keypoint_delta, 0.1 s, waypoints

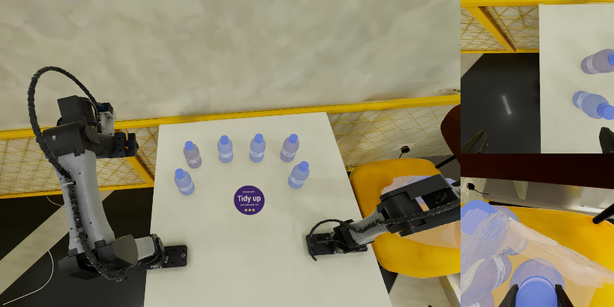R 743 797 242, 61 78 15, 24 0 -97, 31. L -341 604 367, -4 89 46, 100 0 9, 93. Camera 919, -2 87 49, 100 3 0

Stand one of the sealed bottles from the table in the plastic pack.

R480480500496500517504500483
